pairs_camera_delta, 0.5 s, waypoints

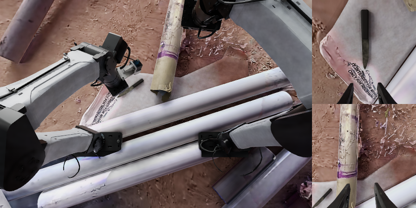R 127 -256 471, 7 -29 95, 99 14 -3, 40. L -149 -68 606, -1 18 98, 58 80 -14, 39. Camera 703, 0 -17 -99

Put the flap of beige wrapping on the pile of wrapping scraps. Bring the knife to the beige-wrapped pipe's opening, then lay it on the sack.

L: position x=-1 y=-4 z=-30 rotation rx=-0.2 ry=-0.1 rz=-0.2 grip=+1
